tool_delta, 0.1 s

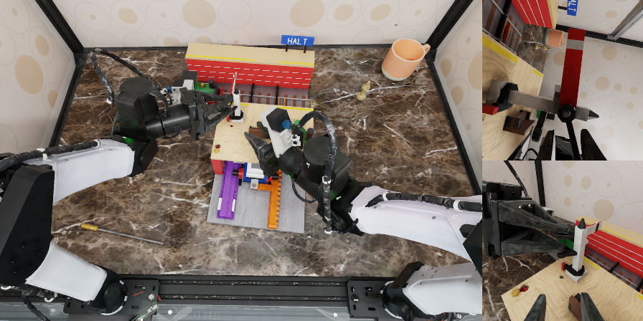R 18 530 323, -65 19 74, 75 -1 66, 33. L -48 514 382, 91 15 38, 6 -97 24, 24. Camera 702, -2 90 44, 100 3 0

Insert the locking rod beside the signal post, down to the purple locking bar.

R500500500500500500501 L500503491500500501501
